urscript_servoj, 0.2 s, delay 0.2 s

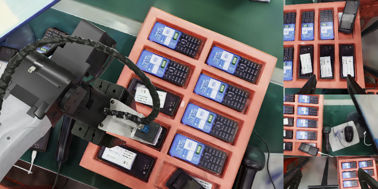R joints -13 77 98 -83 -5 -11, 277 -248 322, 48 -2 -88, -2 -100 1, 93. L joints -12 110 101 -73 30 81, 365 37 186, 1 -52 -85, -100 7 -6, 51. Camera 282 -24 815, 23 8 -97, 34 -94 0
servoj([-0.2253, 1.3418, 1.7138, -1.4522, -0.0876, -0.1879]) # right
rq_move(0) # right
servoj([-0.2033, 1.9135, 1.7585, -1.2757, 0.5290, 1.4149]) # left
rq_move(115) # left

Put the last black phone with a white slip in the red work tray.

servoj([-0.2080, 1.9211, 1.7424, -1.2606, 0.5038, 1.4135]) # left
rq_move(116) # left
